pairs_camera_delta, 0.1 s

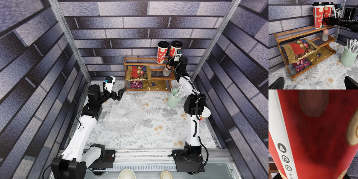R 344 -288 949, -4 -78 62, 100 -3 3, 68. L -101 -23 702, 61 -52 60, 79 47 -39, 95. Camera 899, 0 -64 -77

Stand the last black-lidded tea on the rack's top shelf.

R: position x=+0 y=+2 z=+2 rotation rx=-0.7 ry=+0.0 rz=-0.1 grip=-2 | L: position x=+0 y=+0 z=+0 rotation rx=+0.0 ry=+0.1 rz=+0.1
